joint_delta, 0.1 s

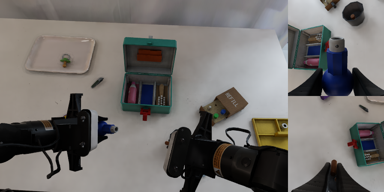R joints 56 59 -45 -9 40 -14, 148 -53 227, 39 52 -76, 92 -24 31, 8. L joints -29 50 -35 -35 41 89, 186 120 213, 40 -58 -71, -88 -5 -47, 37. Camera 6 10 693, 50 2 -87, 5 -100 1

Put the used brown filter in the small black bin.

R480574475452563490492 L499497504499508500463
